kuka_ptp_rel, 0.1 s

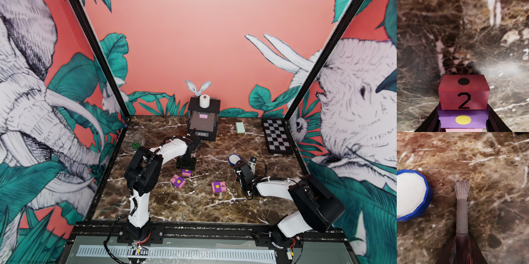R joints 34 89 29 1 35 44, 302 -215 14, 67 -24 -70, -34 -94 0, 13. L joints -31 114 80 -56 0 -23, 312 118 23, 0 -1 -100, -14 -99 1, 54. Camera -115 53 863, 64 1 -77, 2 -100 1

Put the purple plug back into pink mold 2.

R: GRIP(0.0)
L: PTP_REL {A1 1.45, A2 0.37, A3 0.54, A4 -0.13, A5 0.00, A6 5.16}
L: GRIP(13.4)
